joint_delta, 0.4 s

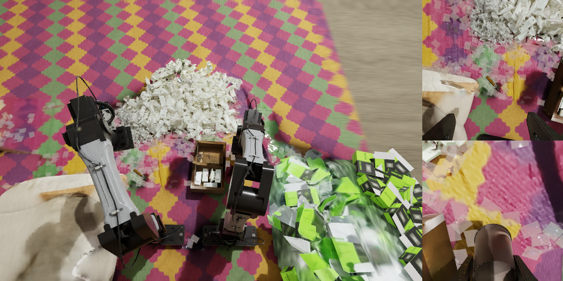R joints -10 95 62 -46 0 -2, 322 -191 64, 18 -3 -98, -15 -99 0, 42. L joints 27 77 90 -83 6 12, 247 242 273, 36 7 -93, 24 -97 2, 74. Camera -95 -44 969, 46 -2 -89, 1 -100 2

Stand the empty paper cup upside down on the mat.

R493517488514498503498 L500507503498499501501
